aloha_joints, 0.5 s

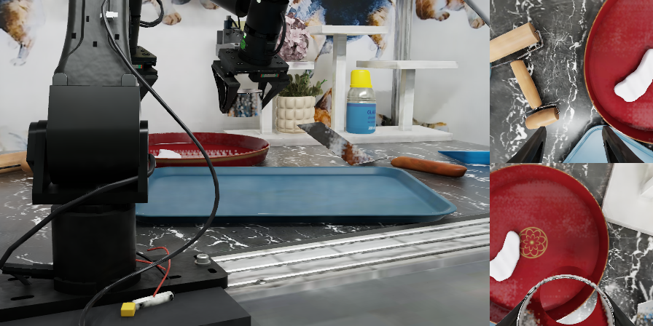R joints 31 132 120 -53 13 24, 484 -40 97, 46 4 -89, 10 -99 1, 69. L joints -16 120 106 -61 -8 -25, 447 192 102, 26 8 -96, 17 -99 -3, 61. Camera -454 385 187, 89 -41 -18, -42 -91 0
[-0.275, 2.086, 1.853, -1.060, -0.143, -0.434, 0.67, 0.546, 2.306, 2.101, -0.916, 0.229, 0.416, 0.76]

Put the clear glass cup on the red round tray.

[-0.180, 1.931, 1.681, -0.975, -0.235, -0.613, 0.66, 0.556, 2.430, 2.227, -0.918, 0.210, 0.387, 0.31]
